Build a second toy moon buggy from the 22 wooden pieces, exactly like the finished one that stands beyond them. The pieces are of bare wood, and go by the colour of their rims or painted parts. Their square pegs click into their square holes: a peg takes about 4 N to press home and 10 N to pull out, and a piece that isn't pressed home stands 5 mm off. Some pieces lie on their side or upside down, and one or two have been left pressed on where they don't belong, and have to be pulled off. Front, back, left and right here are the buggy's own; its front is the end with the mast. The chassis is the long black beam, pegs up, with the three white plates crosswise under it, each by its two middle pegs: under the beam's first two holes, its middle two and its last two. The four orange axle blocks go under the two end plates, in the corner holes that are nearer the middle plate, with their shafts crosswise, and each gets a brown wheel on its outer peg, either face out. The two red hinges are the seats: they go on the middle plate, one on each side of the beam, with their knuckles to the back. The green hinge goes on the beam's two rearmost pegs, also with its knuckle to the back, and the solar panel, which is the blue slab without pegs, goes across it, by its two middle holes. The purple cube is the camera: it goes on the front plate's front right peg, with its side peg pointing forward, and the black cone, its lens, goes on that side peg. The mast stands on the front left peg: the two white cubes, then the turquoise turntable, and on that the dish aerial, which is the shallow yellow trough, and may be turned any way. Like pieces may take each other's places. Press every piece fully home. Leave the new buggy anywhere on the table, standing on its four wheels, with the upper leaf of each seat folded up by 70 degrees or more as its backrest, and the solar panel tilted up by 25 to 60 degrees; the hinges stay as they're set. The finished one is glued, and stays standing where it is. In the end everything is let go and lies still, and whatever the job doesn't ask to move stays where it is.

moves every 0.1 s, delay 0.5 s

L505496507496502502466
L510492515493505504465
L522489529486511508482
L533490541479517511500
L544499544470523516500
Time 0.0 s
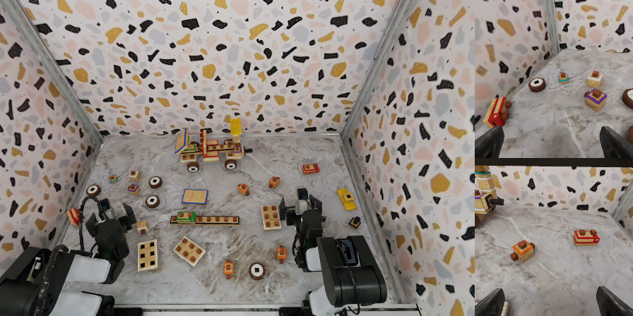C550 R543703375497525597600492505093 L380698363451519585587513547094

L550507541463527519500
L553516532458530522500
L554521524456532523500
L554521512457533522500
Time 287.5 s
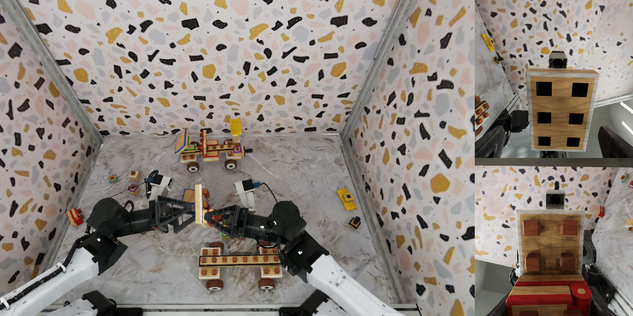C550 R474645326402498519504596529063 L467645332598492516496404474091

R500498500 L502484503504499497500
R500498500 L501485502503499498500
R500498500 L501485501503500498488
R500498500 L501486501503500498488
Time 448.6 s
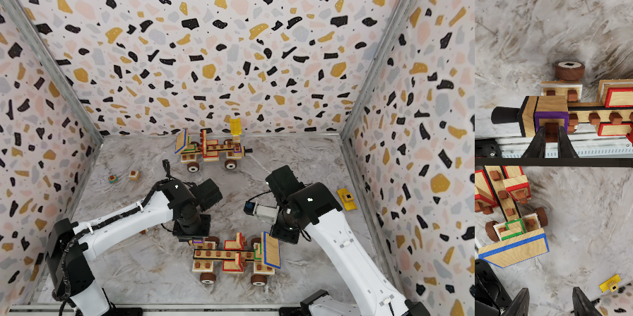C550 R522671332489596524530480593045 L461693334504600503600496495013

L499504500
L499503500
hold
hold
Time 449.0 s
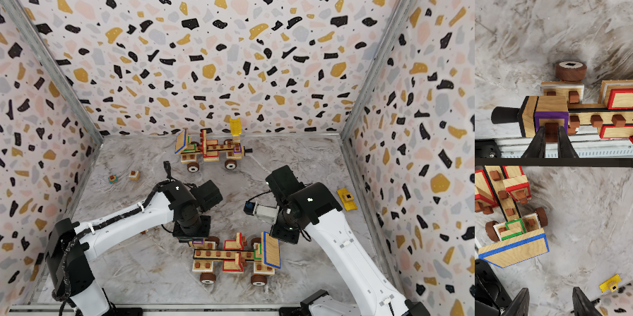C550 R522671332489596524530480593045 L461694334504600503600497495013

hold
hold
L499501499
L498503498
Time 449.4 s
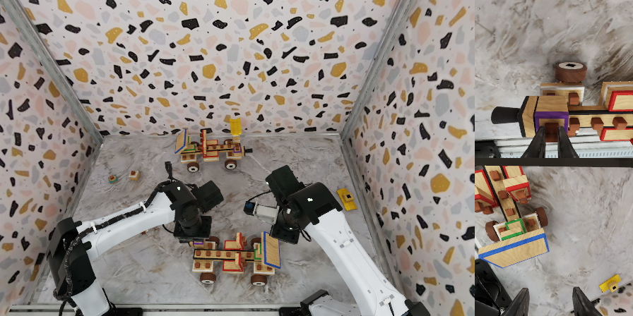C550 R522671332489596524530480593045 L461695334503600502600497495013

L498503498
hold
L501498500
L501497501
L501497500
L500497500
L500497500
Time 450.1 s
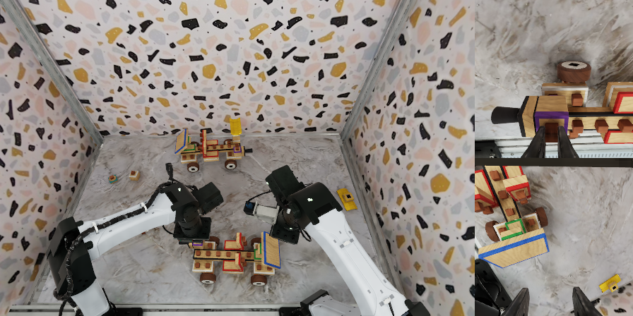C550 R522671332489596524530480593045 L460697333502600501600498495013

L500497500
L500497500
L500497500
L500498500
L500498500
L500498500
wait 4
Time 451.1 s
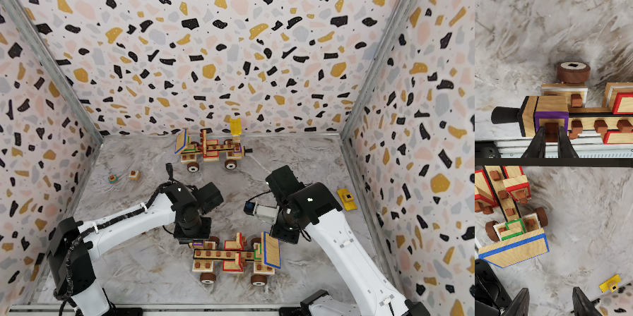C550 R522671332489596524530480593045 L460697334502600502600498495013

L500509500498500503490
L499518500496500505490
L499517500496500505490
L499516500496500505490
L499512500497500503490
L499509500498500503490
L498512499497500503490
L497515498497500504490
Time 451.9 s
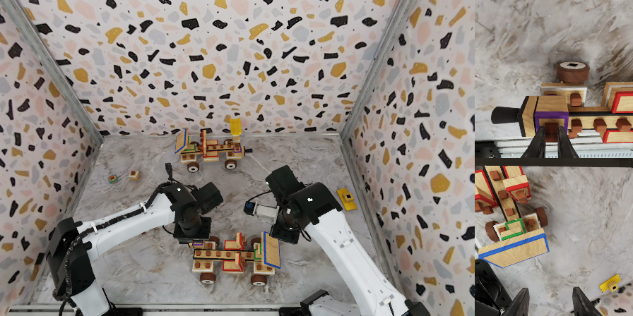C550 R522671332489596524530480593045 L460698334501600501600499495013

L495518496496500504490
L493520495496500504490
L493521494496500505490
L492521493495500505490
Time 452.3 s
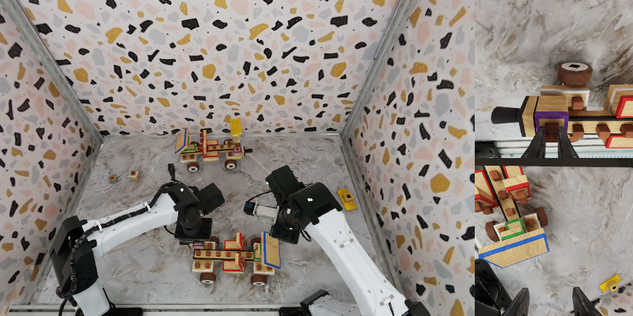C550 R522671332489596524530480593045 L460699334501600500600499495013

L492519493495500505490
L492519493495500505490
L494513495497500504490
L497507497498500502490
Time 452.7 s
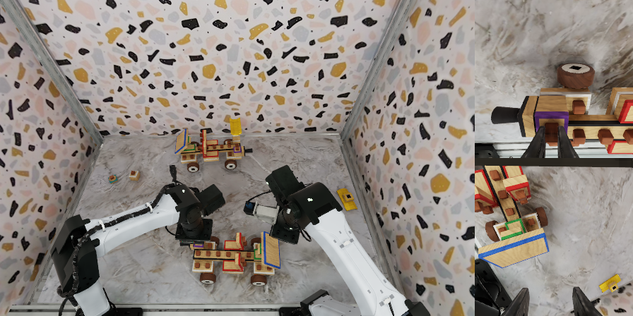C550 R522671332489596524530480593045 L460701334501600500600499495012

L498502499499500501490
L499497500500500500490
L500497500
L499498500
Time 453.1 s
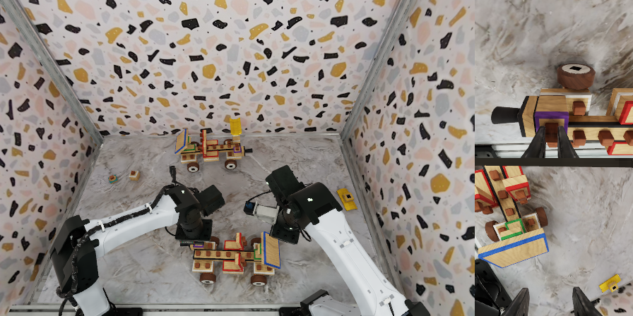C550 R522671332489596524530480593045 L460700334501600500600499496012

L499497500
L499498500
L499498500
L500498500
L499498500
L500498500
L499498500
L500498500
L500498500
L500498499
L500498500
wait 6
L501501500
L501503500
L501502500500500499515
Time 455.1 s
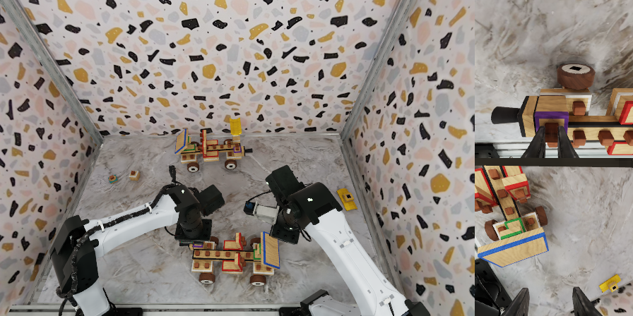C550 R522671332489596524530480593045 L460700334500600500600500496013

L501502500500500499515
L501502500500500499513
L502502500
L502502500
L501502500
L501492500
L501482500
L500463504
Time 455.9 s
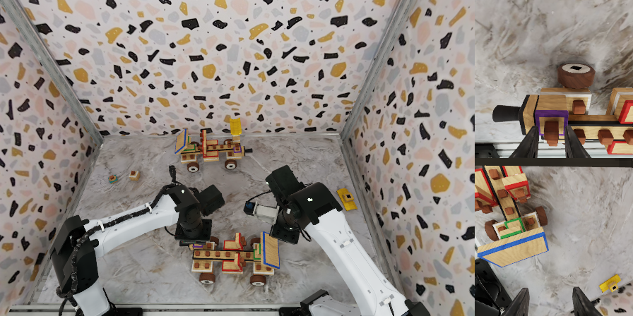C550 R522671332489596524530480593045 L460700334500600500600500496026

L499448508
L489458531501501499500
L476477554501501500500
L462501570500502502500
L461513575500504502500
L460514571502507501533
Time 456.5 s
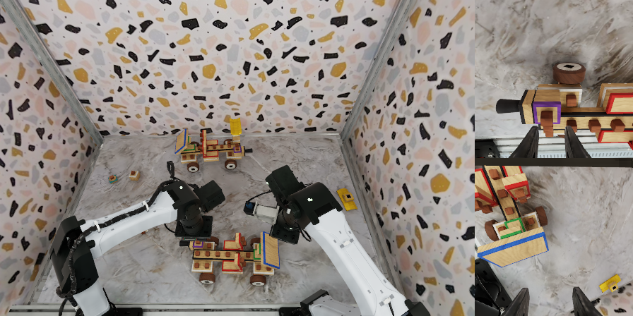C550 R522671332489596524530480593045 L463690335504600503600496495026

L459510570504508500533
L454509569506508500517
L450510569507507500500
L444513564507507501500
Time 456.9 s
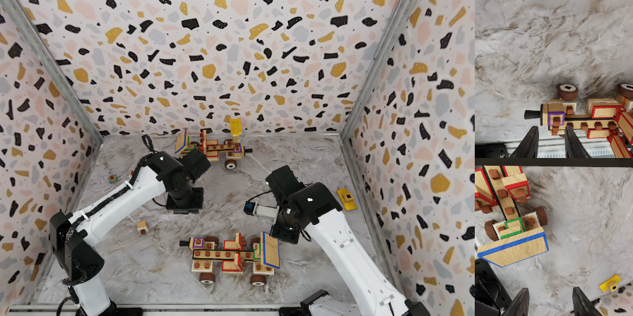C550 R522671332489596524530480593045 L453682356507599507600493499026

L440514561508507501500
L436515557508507502500
L434515554508507502500
L434516549508507503500
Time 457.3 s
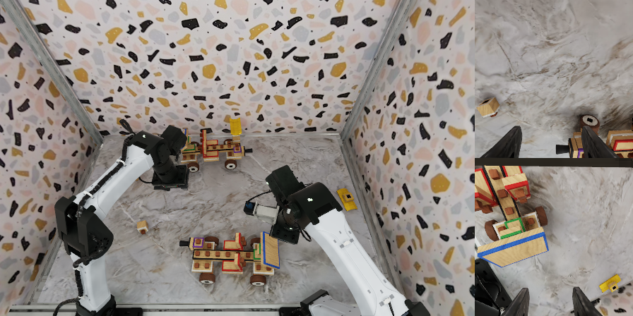C550 R522671332489596524530480593045 L437683378508599513600492498059

L435517543508507503500
L441518535507507504500
L446517532506506504500
L455517527505506503500
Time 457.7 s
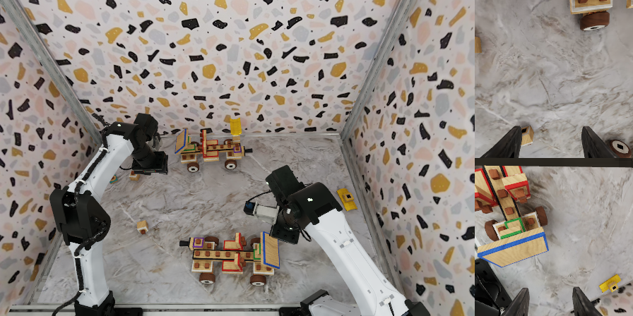C550 R522671332489596524530480593045 L415686395507598519600493496059

L461518524505505503500
L471520519503504502500
L477520516503504501500
L487531514501503501500
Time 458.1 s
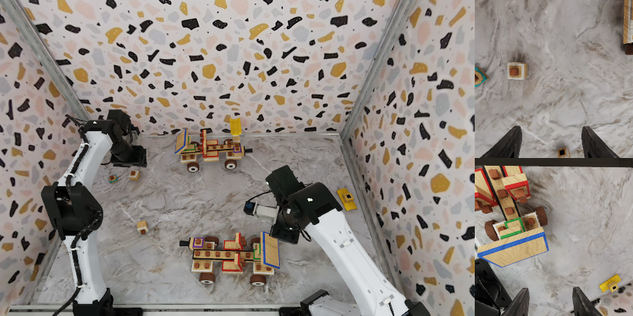C550 R522671332489596524530480593045 L394689404504597524600497494059

L492540512499502500500
L496544510
L497542509
L497531509
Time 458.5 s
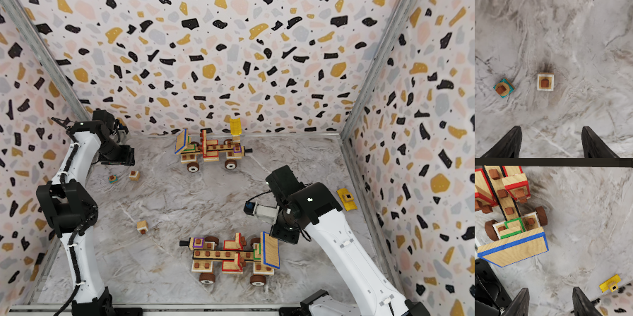C550 R522671332489596524530480593045 L384692408503596527600499492059

L497521508
L497516508
L497516506
L497516505
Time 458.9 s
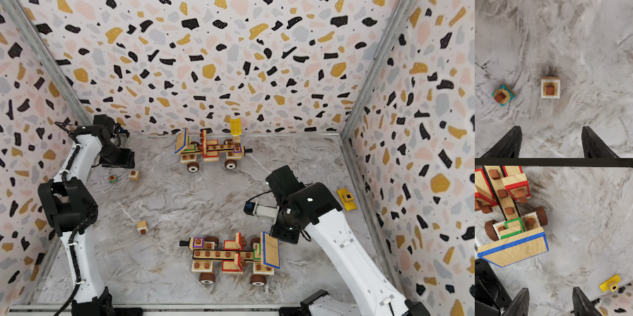C550 R522671332489596524530480593045 L382700409503597525600500491059

L497516504
L498515503
L498511501
L498505501
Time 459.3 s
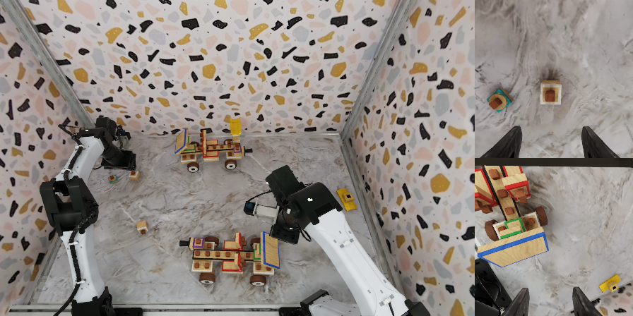C550 R522671332489596524530480593045 L382702410503596527600500491059

hold
hold
hold
hold
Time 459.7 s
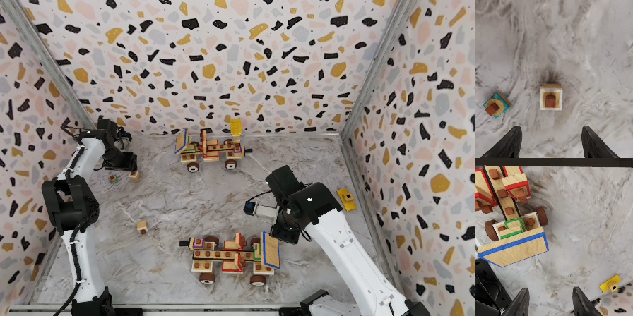C550 R522671332489596524530480593045 L382706411503597525599499490059

hold
hold
hold
hold
